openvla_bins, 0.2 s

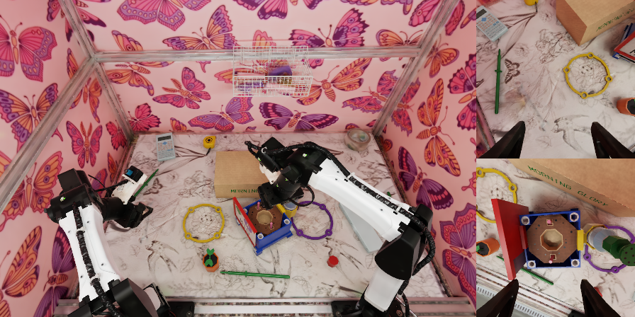R 107 124 763, -14 49 86, 92 -26 30, 67. L -283 134 751, 35 7 93, 85 40 -35, 68. Camera 880, -1 -64 -77

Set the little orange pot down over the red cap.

102 142 117 130 131 143 188 128 128 128 128 128 128 188
